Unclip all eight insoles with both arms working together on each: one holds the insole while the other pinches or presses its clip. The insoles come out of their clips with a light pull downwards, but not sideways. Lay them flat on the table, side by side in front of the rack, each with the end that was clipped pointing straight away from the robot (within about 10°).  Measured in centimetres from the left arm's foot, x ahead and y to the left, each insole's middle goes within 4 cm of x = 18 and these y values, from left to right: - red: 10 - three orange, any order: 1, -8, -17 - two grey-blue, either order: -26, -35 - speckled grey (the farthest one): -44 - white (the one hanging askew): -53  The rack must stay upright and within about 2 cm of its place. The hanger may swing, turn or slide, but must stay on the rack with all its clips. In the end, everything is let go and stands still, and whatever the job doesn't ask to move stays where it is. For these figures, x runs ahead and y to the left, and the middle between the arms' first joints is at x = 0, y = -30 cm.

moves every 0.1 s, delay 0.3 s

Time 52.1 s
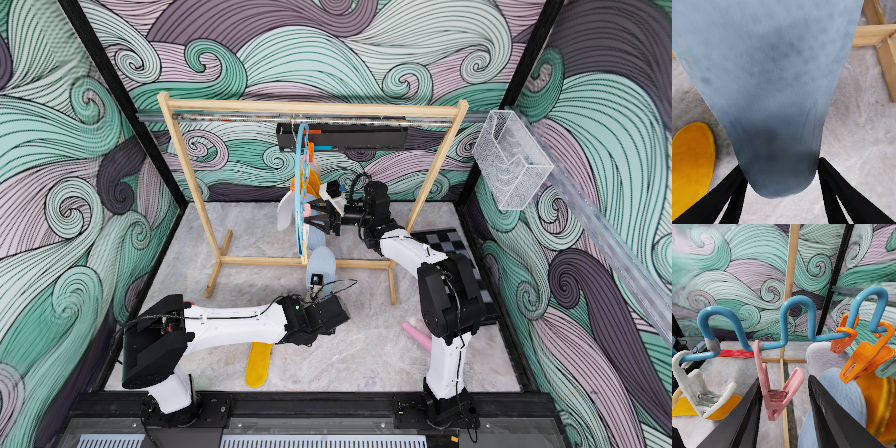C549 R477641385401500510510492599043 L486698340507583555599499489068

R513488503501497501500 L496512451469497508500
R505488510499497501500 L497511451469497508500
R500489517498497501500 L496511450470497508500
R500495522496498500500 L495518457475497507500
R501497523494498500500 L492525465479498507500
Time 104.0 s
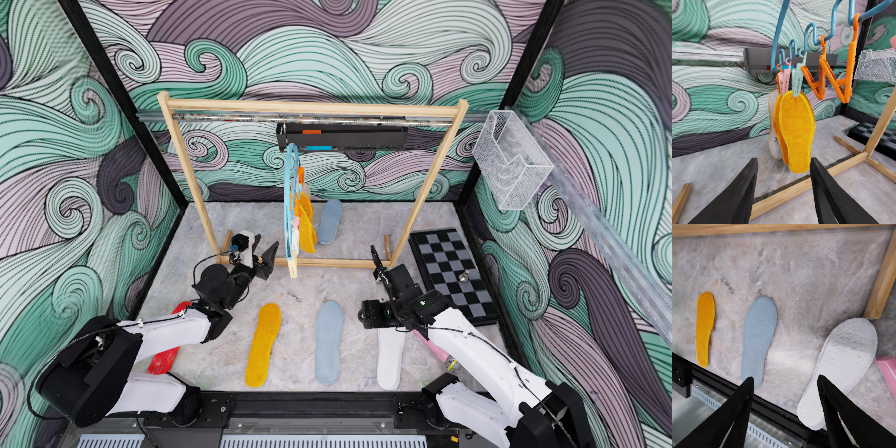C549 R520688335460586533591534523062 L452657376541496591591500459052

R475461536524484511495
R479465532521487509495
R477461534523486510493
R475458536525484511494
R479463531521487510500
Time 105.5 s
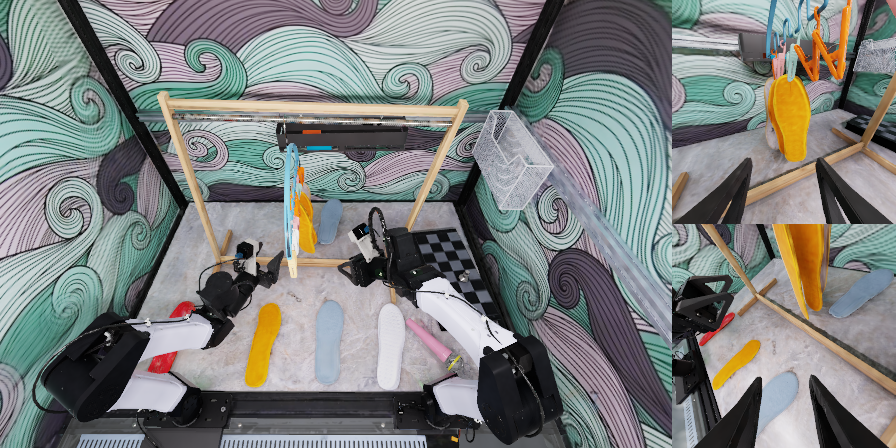C549 R503668363427551545565533569044 L454665373541500591591500459068

R480452534525487511500 L501528498497493499513
R481454532525488511500 L502525499497494499507
R481454533525488511500 L506522505498494498500
R481454533525488511500 L509515512499494497500
R482454533524488511500 L513510516501495497500
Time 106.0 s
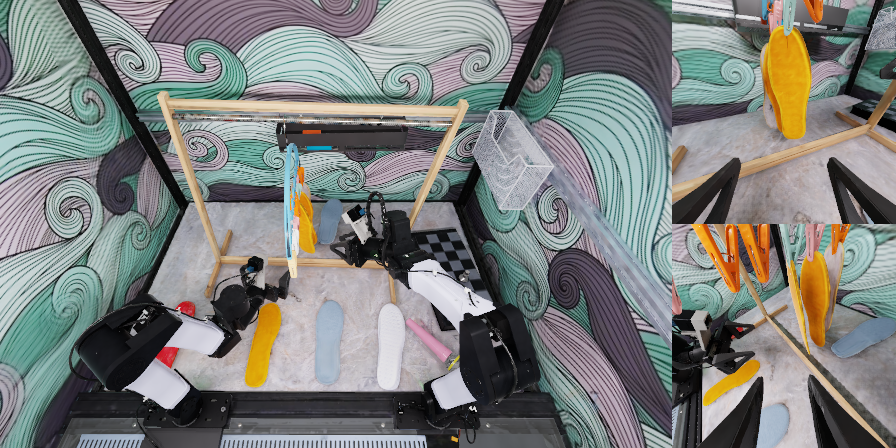C549 R496660375416534543553526581042 L456680370537509593593501463089

R483455532524488511500 L518502524503496496500
R484457528523489510500 L519498526504497496500
R485460525521490510500 L519498526503498496500
R489466519518492508500 L514500520502498497500
R489473513514494506500 L510503517501499497500
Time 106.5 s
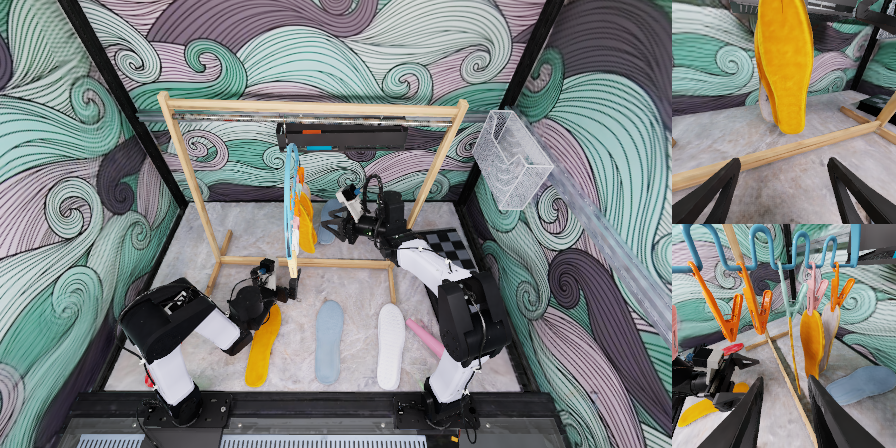C549 R489650389409516537540515590042 L461686374533510594594499467089

R490478508511496505500 L508505516501499498500
R489481506509497504500 L507505516501499498500
R490484506508498503500 L506504514
R490486505507498503500 L506504512501500498500
R489488504507498502500 L504504512
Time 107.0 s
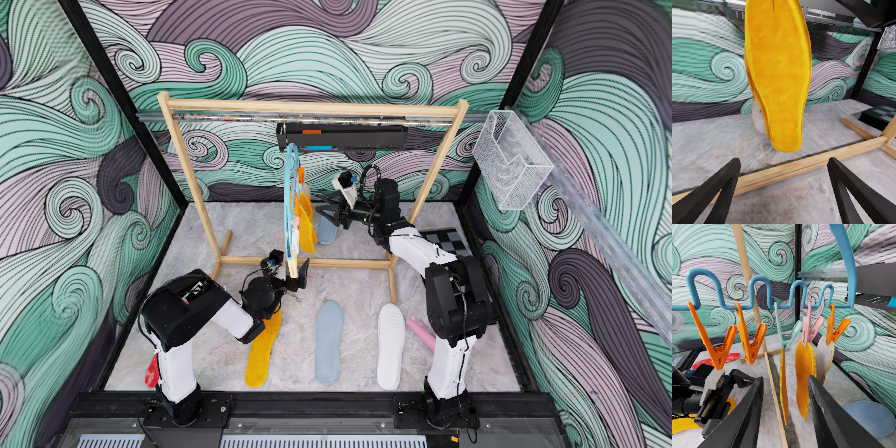C549 R485643396406506532533506594042 L466684381533506594594497467089

R490488504506499502500 L504506512501500498500
R490488505506499502500 L503506513
R492488505506499502500 L502506511
R494490504505500502500 L501505508
R496491503505500502500 L501505506
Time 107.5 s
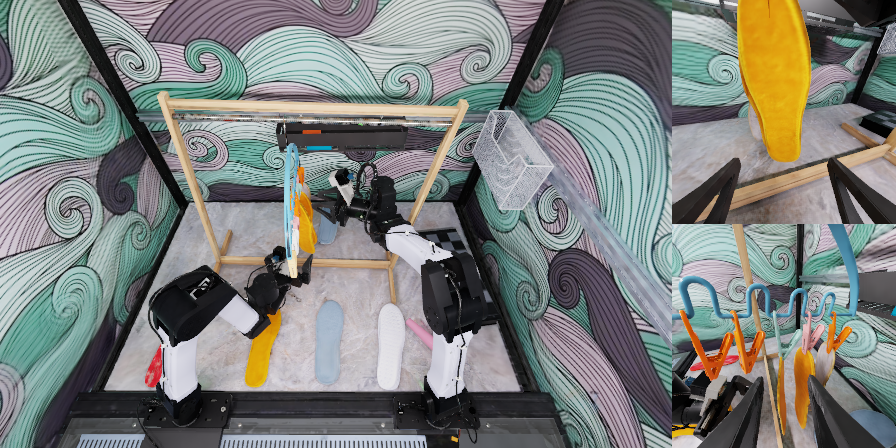C549 R482642398405504531531504595042 L469684385533503594595496468089

R496491502505500502500 L501506505
R496491502505500502500 L501506505
R496492502505500502500 L501506505
R497492502505500502500 L501507504
R497492502505500501500 L500506505
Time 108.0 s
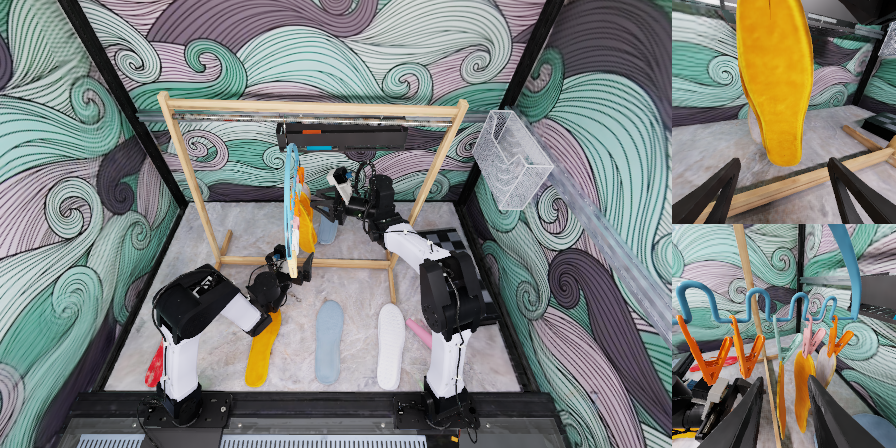C549 R481641398405503530531504595042 L469684386532502595595496468089

R497493502505500501500 L500507504
R497493502505500501500 L501507504
R497493502505500501500 L500507504
R497493502505500501500 L501507504
R497493502505500501500 L501507504
R497493502505500501500 L501507504
R498494502504500501500 L500507504
R499495502503500501500 L500507504
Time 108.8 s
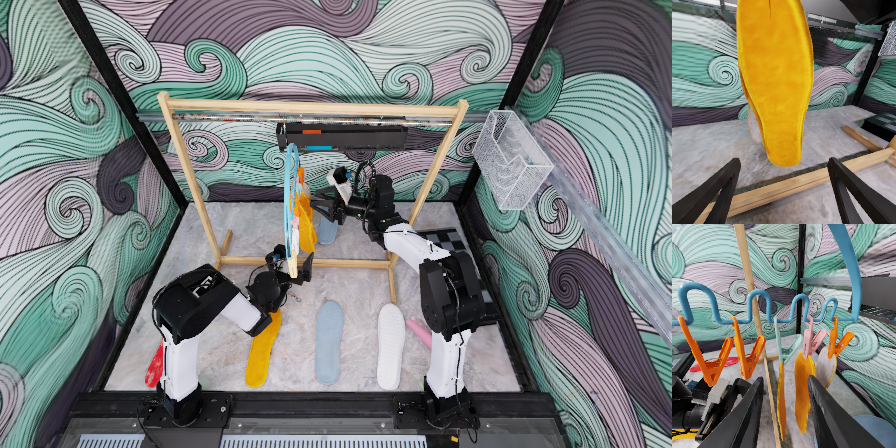C549 R481641398405503530530503595042 L469684386532502595595496468089

R500497501 L500506504
L501504504
L501504503
L501504503
L500505503
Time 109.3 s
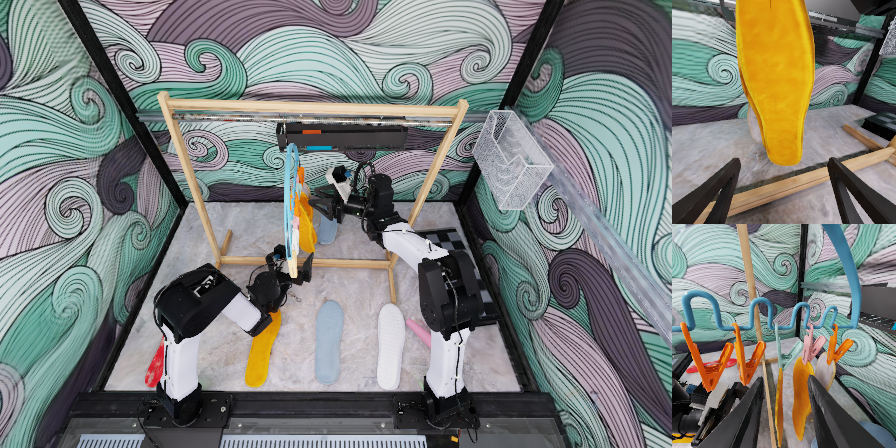C549 R480639398405501530530501595042 L469684386532502595595496468089

L500505503
L500504503
L500504503
L500504503
L500504503
L500504503
L500504502
L501503501
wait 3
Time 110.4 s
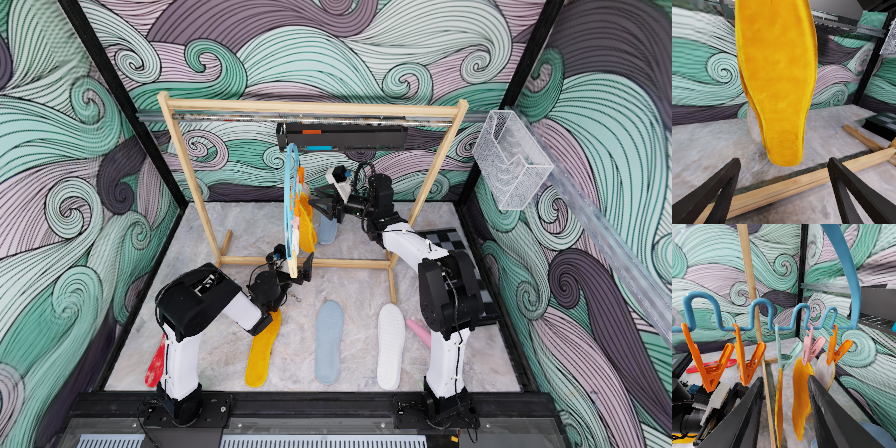C549 R480639398405500530530500595042 L469685387532503595595496468089

R497502502501502499500
R493504504502503499500
R489506505502504499500
R487506505502504499500
R487504506502503499500
R487500507502502500500
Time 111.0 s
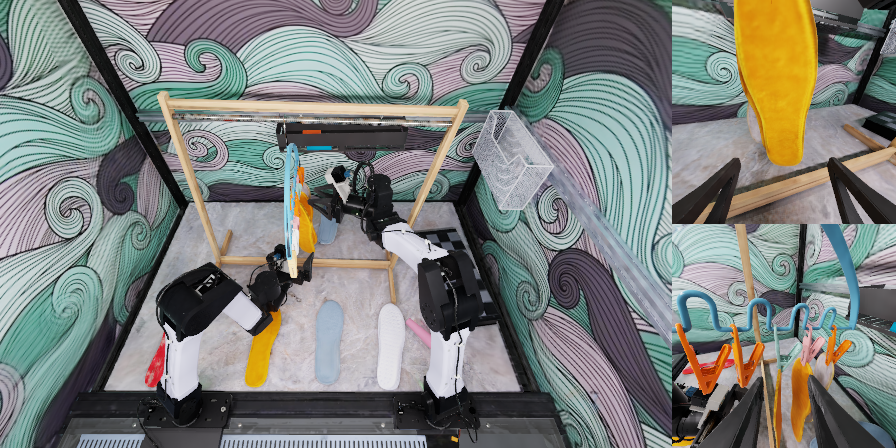C549 R480640399405501532532499595042 L469685387532503595595495468089

R487498508 L503500506
R487498507 L505501513
R488499505 L507502519
R489500504 L506504520
R491501504 L504507518
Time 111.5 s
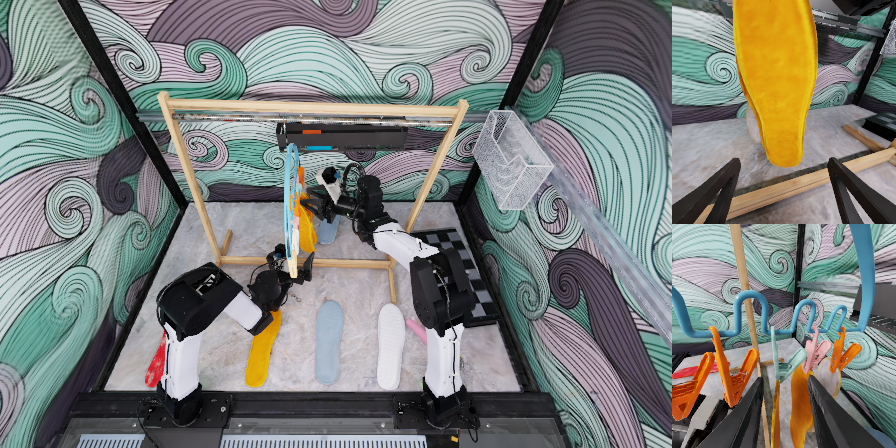C549 R474641401406500534534498594042 L470684389533501594594495467089

R492502504 L504508514497500502500
R494503503 L503509512497500502500
R495503503 L503510510497500502500
R495503502 L502509509497500502500
R495503502 L501508509497500502500
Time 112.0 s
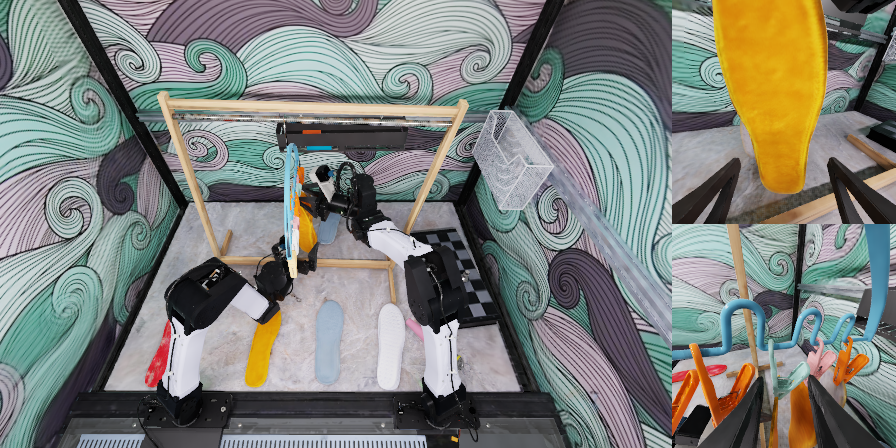C549 R470640403406499534534497594042 L473683396533499595594494468089

R495503501 L501507509497500502500
R495504501 L501507508497500502500
R496503501 L500508505497500502500
R497503501 L500508502497500502500
R498504501 L499508501497499502500
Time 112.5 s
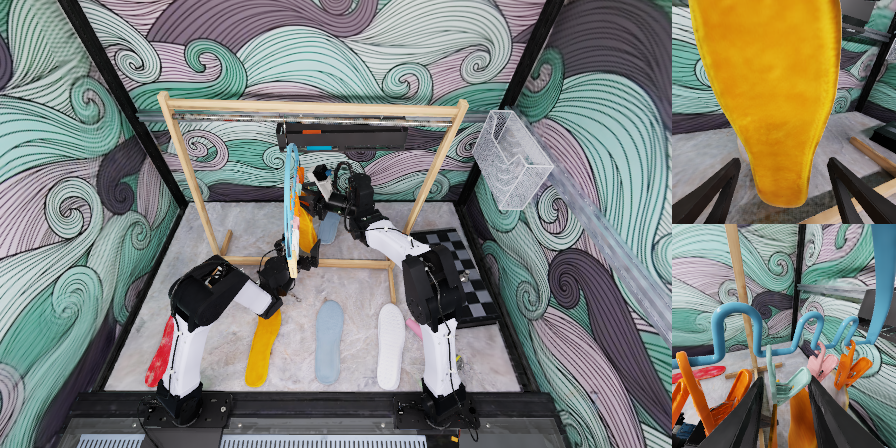C549 R469640403406499534534497594042 L474684399533499595594494467089

R499504501 L499507501498499502500
R499504500 L499507501
R499503500 L499506501
R499503500 L499505501
R499503500 L499504500
